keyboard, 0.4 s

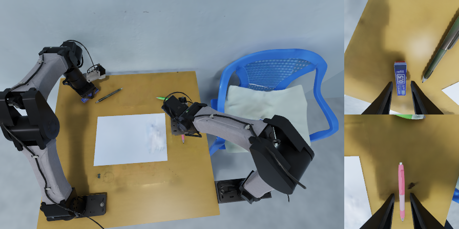R 77 716 216, 0 98 19, 100 -1 8, 33. L -342 706 367, 0 100 -2, 75 -1 -66, 38. Camera 729, 4 93 36, 100 -5 0

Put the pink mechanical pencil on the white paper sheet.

R> a1 r3 x33 L> f1
